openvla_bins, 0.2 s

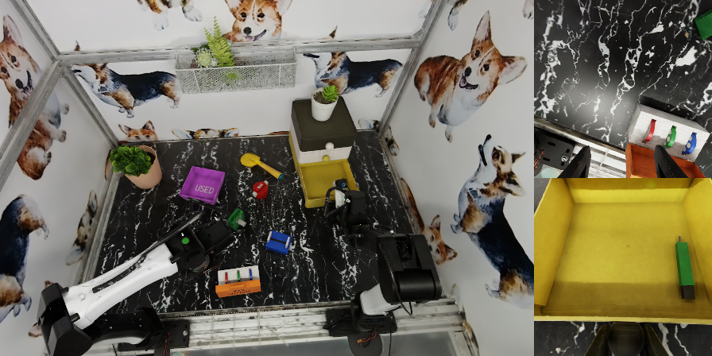R 243 94 1031, -13 -27 96, 99 -14 9, 29. L -185 245 813, -10 38 92, 89 -38 26, 55. Camera 954, -1 -56 -83

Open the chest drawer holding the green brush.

127 127 128 128 127 128 58 129 126 130 130 125 127 153
